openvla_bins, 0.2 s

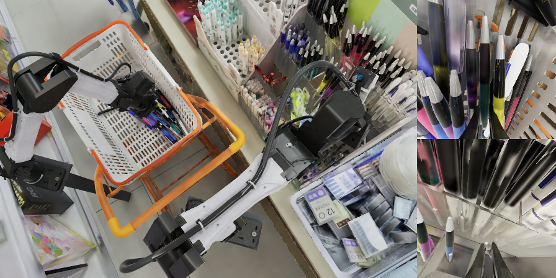R 322 -62 642, 78 -36 52, 63 53 -57, 8. L -207 -124 1172, 32 5 95, 60 -78 -17, 10. Camera 900, -11 -29 -95

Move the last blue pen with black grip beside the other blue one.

126 124 114 129 128 128 3 126 129 119 128 128 128 9
